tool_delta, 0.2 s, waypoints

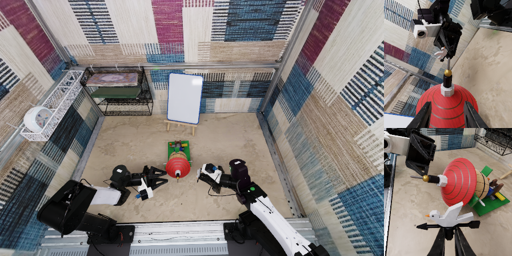R 38 736 303, -87 38 32, 33 -5 94, 9. L -133 739 305, 100 -1 8, 4 89 -46, 41. Camera 902, -1 78 62, 100 1 0

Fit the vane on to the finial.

R517477500511516472491 L500500500500500500501
